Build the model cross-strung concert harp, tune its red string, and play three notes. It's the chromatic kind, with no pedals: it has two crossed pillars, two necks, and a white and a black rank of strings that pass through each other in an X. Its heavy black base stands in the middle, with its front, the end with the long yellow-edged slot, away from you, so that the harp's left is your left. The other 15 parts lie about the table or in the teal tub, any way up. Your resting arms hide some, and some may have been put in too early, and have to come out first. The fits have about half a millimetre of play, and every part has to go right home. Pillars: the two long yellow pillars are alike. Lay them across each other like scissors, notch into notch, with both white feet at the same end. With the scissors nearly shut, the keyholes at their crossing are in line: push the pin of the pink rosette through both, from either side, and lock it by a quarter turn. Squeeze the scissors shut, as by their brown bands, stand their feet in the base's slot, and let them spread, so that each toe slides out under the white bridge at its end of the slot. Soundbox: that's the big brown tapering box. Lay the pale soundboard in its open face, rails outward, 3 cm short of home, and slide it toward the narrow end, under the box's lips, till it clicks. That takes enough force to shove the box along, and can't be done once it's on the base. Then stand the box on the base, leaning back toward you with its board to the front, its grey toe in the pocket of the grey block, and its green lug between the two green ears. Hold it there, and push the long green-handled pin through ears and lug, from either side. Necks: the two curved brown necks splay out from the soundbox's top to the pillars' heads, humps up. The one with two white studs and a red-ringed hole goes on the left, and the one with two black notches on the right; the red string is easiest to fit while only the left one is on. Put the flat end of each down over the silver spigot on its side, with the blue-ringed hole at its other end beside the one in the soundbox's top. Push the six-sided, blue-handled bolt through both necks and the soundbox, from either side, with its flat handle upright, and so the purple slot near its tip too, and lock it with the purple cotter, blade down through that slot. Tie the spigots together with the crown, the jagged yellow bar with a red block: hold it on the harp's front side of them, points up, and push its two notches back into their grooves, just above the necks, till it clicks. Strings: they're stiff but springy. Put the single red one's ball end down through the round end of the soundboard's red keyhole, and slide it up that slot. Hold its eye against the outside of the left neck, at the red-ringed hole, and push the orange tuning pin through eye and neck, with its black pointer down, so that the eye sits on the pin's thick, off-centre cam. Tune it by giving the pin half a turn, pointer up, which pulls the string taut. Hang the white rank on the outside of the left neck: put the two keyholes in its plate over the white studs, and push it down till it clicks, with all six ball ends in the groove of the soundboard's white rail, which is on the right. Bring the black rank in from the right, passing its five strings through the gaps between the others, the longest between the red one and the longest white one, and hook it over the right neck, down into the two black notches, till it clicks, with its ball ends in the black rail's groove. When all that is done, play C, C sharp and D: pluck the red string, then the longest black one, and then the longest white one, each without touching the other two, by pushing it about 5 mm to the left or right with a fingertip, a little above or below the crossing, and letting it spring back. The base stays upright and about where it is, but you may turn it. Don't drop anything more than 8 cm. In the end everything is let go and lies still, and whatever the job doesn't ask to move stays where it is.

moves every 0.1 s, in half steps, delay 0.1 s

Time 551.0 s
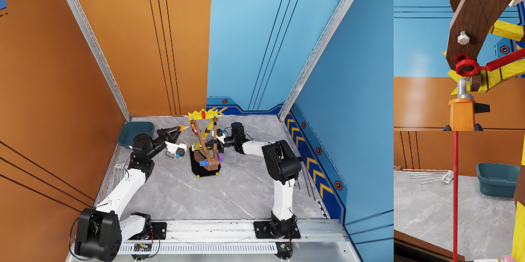C550 R510683379401514496496496600001 L481638371570498571501600501018

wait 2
R500498500
R501498502
R501498502499500503500
hold
R500498500
R500500500
R502502499
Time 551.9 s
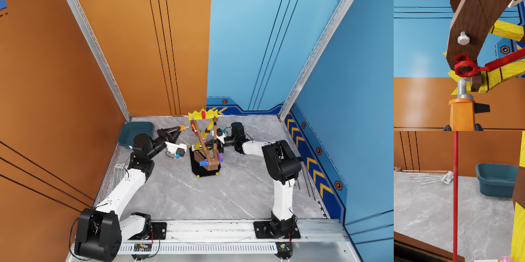C550 R510683379401514496496497600001 L481638371570498571501600502018

hold
R502504499501500504500 L503502503
L508500505
R502504499 L513500506
